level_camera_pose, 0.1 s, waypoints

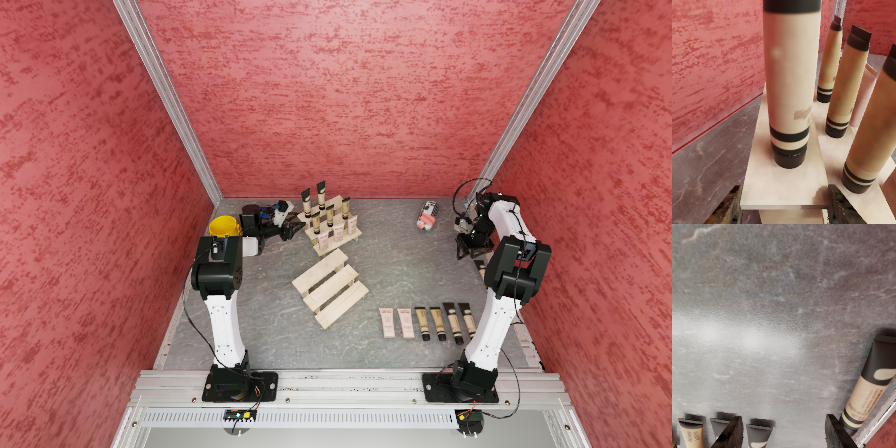R 466 805 509, -6 99 -10, 98 8 16, 50. L -128 776 646, 82 20 54, 55 0 -83, 51. Camera 894, 1 78 63, 100 -1 0
R616701377494599490598508516050 L468694411582520554555500417051

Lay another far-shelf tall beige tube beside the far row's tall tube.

R602692384491599506598508518051 L468694411582521554555500417044
